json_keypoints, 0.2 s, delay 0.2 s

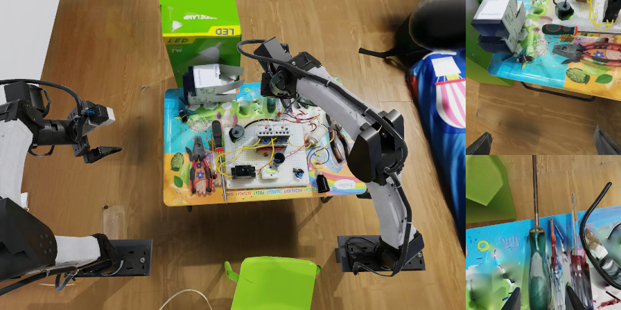R 483 -95 68, 42 -4 -91, -9 -100 0, 37. L 304 342 166, 30 -67 -68, -95 -29 -13, 91. Camera -10 52 854, 34 -2 -94, -2 -100 1
{"right": {"points": [433.0, -90.2, 176.7, 485.8, -66.5, 67.8, 480.7, -123.1, 67.8]}, "left": {"points": [268.0, 422.5, 247.9, 251.6, 325.9, 159.2, 356.3, 358.2, 173.6]}}

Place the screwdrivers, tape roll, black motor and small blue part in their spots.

{"right": {"points": [441.1, -80.5, 179.6, 495.3, -55.7, 71.8, 491.3, -111.2, 71.3]}, "left": {"points": [268.0, 433.7, 253.8, 253.7, 335.3, 166.4, 359.0, 369.3, 182.4]}}
